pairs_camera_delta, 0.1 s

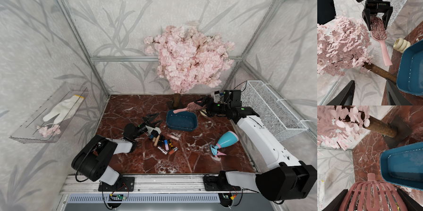R 248 1 670, -59 -12 80, 58 62 52, 71. L 3 76 670, 84 -52 18, 37 78 51, 54. Camera 797, 0 -64 -77

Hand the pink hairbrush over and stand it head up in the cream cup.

R: position x=+34 y=-9 z=+6 rotation rx=+4.3 ry=+8.0 rz=-5.9 grip=-41 | L: position x=-2 y=+1 z=-2 rotation rx=+0.3 ry=+0.0 rz=-0.2 grip=+1
